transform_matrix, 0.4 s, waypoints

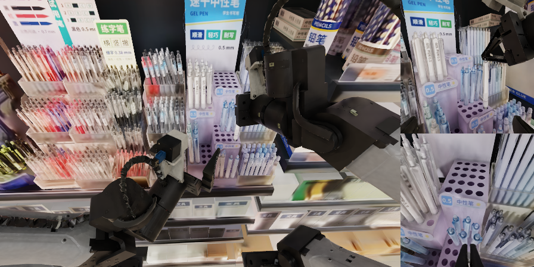R 287 -128 295, 89 15 -42, 17 -98 1, 5. L 189 -12 249, 83 -52 20, -53 -85 -2, 93. Camera -84 -1 544, 72 -5 -69, -4 -100 2
right matrix: 0.411 0.173 0.895 0.287 0.081 -0.985 0.154 -0.128 0.908 0.009 -0.419 0.295; gripper: 0.005
left matrix: -0.177 -0.525 0.832 0.189 0.089 -0.851 -0.518 -0.012 0.980 -0.018 0.198 0.249; gripper: 0.093

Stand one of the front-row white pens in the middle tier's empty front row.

right matrix: 0.402 0.174 0.899 0.287 0.069 -0.985 0.160 -0.131 0.913 -0.003 -0.407 0.286; gripper: 0.000
left matrix: -0.177 -0.525 0.833 0.189 0.089 -0.851 -0.517 -0.012 0.980 -0.017 0.198 0.249
